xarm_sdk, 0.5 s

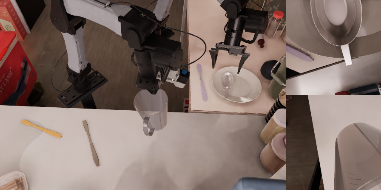R 330 -126 181, 9 8 -99, 57 -82 -1, 5. L 410 190 105, 28 -47 -84, 94 31 15, 92. Camera 670 -468 777, -47 41 -79, 70 71 -4
right.set_servo_cartesian([330.0, -126.0, 181.3, -179.2, -7.2, 34.5])
right.set_gripper_position(50)
left.set_servo_cartesian([409.8, 189.5, 105.4, 170.1, 31.9, 102.9])
left.set_gripper_position(844)

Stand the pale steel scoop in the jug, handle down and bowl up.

right.set_servo_cartesian([333.8, -131.0, 158.1, -184.5, -1.0, 34.8])
right.set_gripper_position(0)
left.set_servo_cartesian([410.4, 228.6, 89.5, 177.6, 22.7, 116.3])
left.set_gripper_position(850)
